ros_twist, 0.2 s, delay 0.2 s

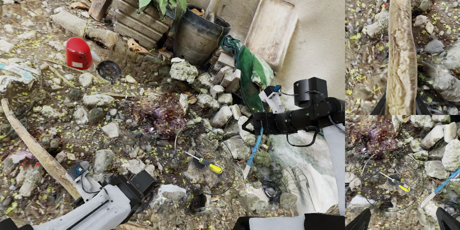R 278 -349 318, 48 0 -88, -2 -100 -1, 95. L 212 172 89, 48 37 -80, 60 -80 -1, 34. Camera 2 198 725, 56 -44 -70, -27 -90 34

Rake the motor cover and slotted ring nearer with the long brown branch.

right_twist: {linear: {x: 0.000, y: 0.000, z: 0.000}, angular: {x: 0.00, y: 0.00, z: 0.00}}
right_gripper: {position: 0.095}
left_twist: {linear: {x: 0.072, y: 0.020, z: 0.094}, angular: {x: 0.11, y: 0.03, z: -0.36}}
left_gripper: {position: 0.000}
